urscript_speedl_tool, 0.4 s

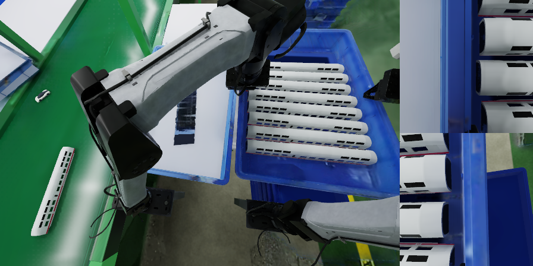R 449 360 249, 3 91 42, 98 5 -17, 3. L 115 365 300, 16 93 33, 98 -12 -14, 3. Camera 536, -5 93 37, 100 6 0

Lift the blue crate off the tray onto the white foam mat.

speedl(in_tool([-0.057, 0.043, 0.112, -0.01, 0.00, 0.00]), a=5) # right
rq_move(255) # right
speedl(in_tool([-0.060, 0.022, 0.119, 0.00, 0.00, 0.01]), a=5) # left
rq_move(255) # left
